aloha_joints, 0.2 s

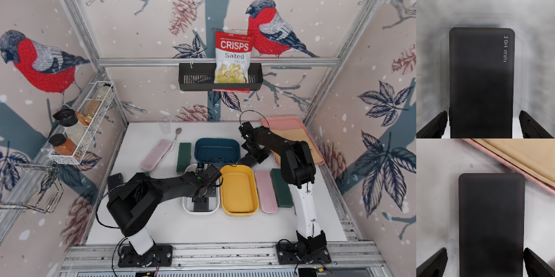R joints 20 134 106 -54 22 74, 470 -202 28, 23 -30 -93, -83 -56 -2, 91. L joints -47 97 52 -28 -16 -43, 262 93 38, 38 -2 -92, -2 -100 1, 83. Camera -128 74 882, 64 -1 -77, -2 -100 1
[-0.820, 1.686, 0.902, -0.487, -0.278, -0.759, 0.91, 0.345, 2.334, 1.843, -0.945, 0.383, 1.294, 1.00]

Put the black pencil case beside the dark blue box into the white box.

[-0.817, 1.667, 0.943, -0.561, -0.273, -0.750, 0.92, 0.339, 2.339, 1.820, -0.936, 0.376, 1.286, 1.00]
